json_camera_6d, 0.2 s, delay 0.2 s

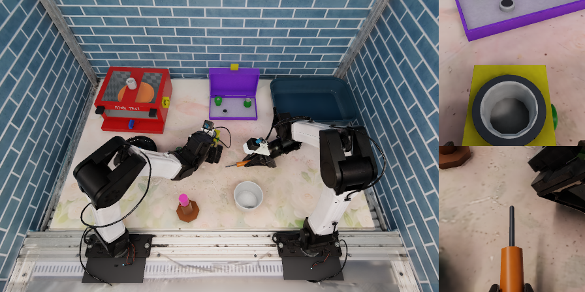R 101 59 863, -81 44 39, -21 -84 50, 15. L -38 -10 925, 29 -34 89, 93 32 -18, 84. Camera 833, 1 -51 -86
{"right": {"position": [0.101, 0.059, 0.863], "rotation": [-0.541, -0.326, -0.775, -0.211, -0.839, 0.501], "gripper": 0.015}, "left": {"position": [-0.038, -0.010, 0.925], "rotation": [0.223, -0.884, -0.411, 0.931, 0.318, -0.180], "gripper": 0.084}}

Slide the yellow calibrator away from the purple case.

{"right": {"position": [0.101, 0.059, 0.863], "rotation": [-0.541, -0.326, -0.775, -0.211, -0.839, 0.501], "gripper": 0.000}, "left": {"position": [-0.039, -0.011, 0.928], "rotation": [0.225, -0.884, -0.411, 0.928, 0.322, -0.185], "gripper": 0.084}}
